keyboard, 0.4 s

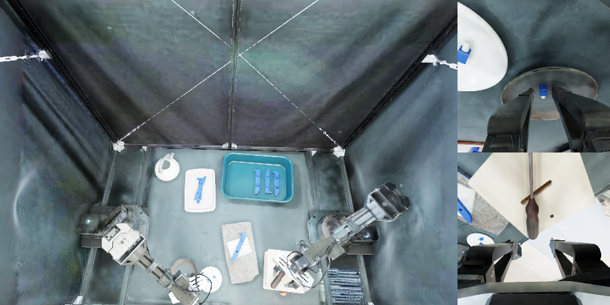R 217 1084 10, -24 93 -27, 74 0 -67, 46. L -150 1238 19, -17 94 29, -87 -1 -49, 18. Camera 1258, 2 89 45, 100 -2 0

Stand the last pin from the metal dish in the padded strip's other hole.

L> x1
